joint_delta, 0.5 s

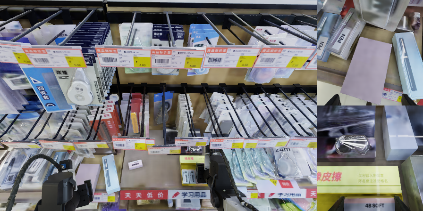R joints 1 59 10 9 3 2, 274 -233 38, 77 -3 -64, -4 -100 0, 58. L joints -3 19 27 -53 -10 -11, 174 253 118, 69 15 -71, 21 -98 1, 73. Camera -63 -7 737, 71 -4 -70, -4 -100 2

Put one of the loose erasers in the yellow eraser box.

R503500499501504501515 L501501503492500500501
